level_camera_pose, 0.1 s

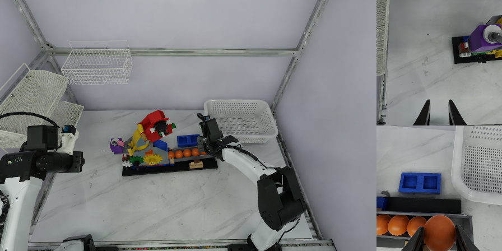R 90 752 545, -10 76 65, 99 -1 16, 39. L -370 623 363, 0 85 52, 100 -1 2, 21. Camera 891, 1 76 65, 100 -1 0
R523688386490576565599499516039 L407656341500585552600499502021

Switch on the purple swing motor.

R524689385493574567599500511036 L407656341500585552600499501021
